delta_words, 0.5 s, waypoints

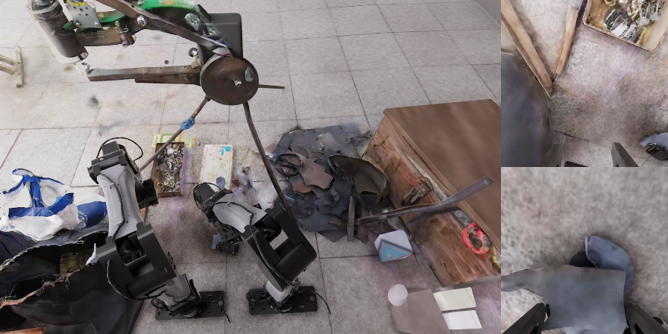R -75 877 326, 10 99 14, 41 9 -91, 77. L -325 748 351, -3 100 7, 92 0 39, 46. Camera 901, -1 84 55, 100 2 0

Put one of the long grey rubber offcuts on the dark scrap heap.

R right 1 down 2 away 1 tipaway 0 close 6 L right 0 close 1
